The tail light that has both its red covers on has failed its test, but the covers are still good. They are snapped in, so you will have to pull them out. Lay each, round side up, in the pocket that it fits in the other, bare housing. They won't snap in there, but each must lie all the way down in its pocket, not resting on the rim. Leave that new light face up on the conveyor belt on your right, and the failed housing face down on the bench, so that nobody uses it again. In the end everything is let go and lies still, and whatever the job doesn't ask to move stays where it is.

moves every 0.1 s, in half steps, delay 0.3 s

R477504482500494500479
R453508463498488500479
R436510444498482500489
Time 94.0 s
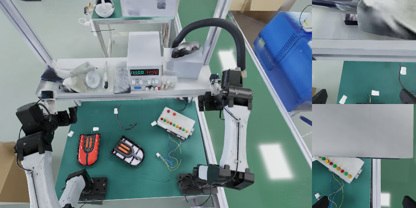C558 R567660352495589545600502507094 L406660346496555584600501505095

R453502455500488498500
R457506453498490498500
R453516451494488498500
R440524444492484501500
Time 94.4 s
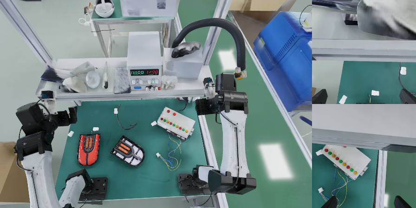C558 R560662348491589544599502515074 L406660346496555584600501505095

R434524446492482501500
R431526453492482501500
R442524466490486499500
R442528474490488499500
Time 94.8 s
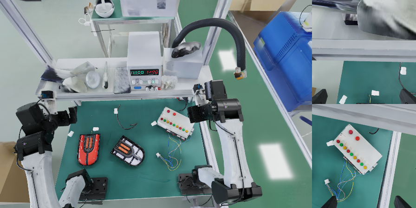C558 R550664341486590542597503526074 L406660346496555584600501505095

R439530482490488499500
R435534484490488497500
R431534491490488497500
R429532495492488499500
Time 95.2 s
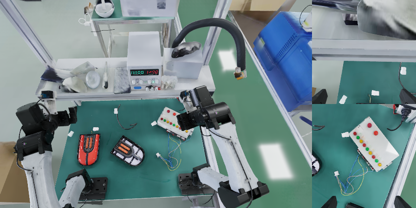C558 R538668335481592535592504539074 L406660346496555584600501505095

R425534495494488498500
R450524499496494498500
R448524497496494498500
R442526498496492498500
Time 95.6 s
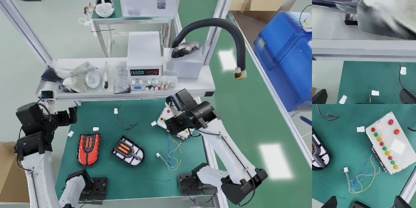C558 R525673332478594527587506549074 L406660346496555584600501505095

R427534493496486496500
R446526496496490498500
R448528495498492498500
R441528492498490498500
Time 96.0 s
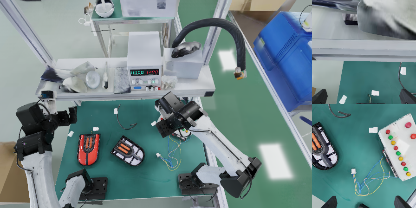C558 R515677331477595522583507556074 L406660346496555584600501505095

R425536487496486498500
R445530492496490496500
R445528494496492498500
R439526490496490500500
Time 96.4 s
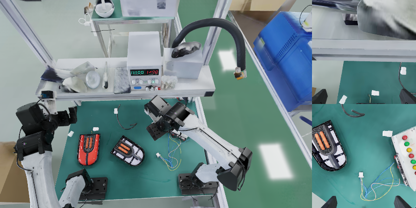C558 R505682329476595518578508562074 L406660346496555584600501505095

R423532485496484500500
R439520492498490502500
R437518492498490504500
R433518492500488504500
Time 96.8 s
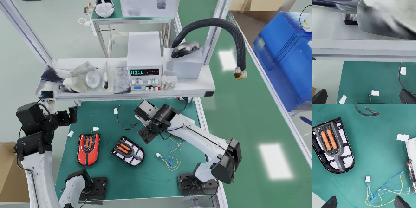C558 R496688327478597513573508568074 L406660346496555584600501505095

R419528485498484502500
R437522490498488502500
R441526490498488502500
R439528490498486504500
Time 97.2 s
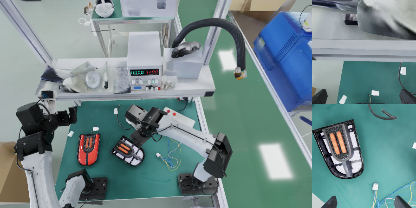C558 R487693325478597509568508573074 L406660346496555584600501505095

R425538485498482502500
R441530488498486502500
R449538491498486500500
R458538497500484500500
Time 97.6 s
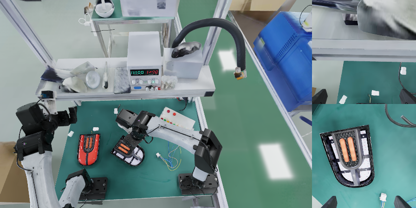C558 R478699323478597506563509577074 L406660346496555584600501505095

R458544497500484500500
R460544495498484498500
R472536494500488498500
R482530493502490496500
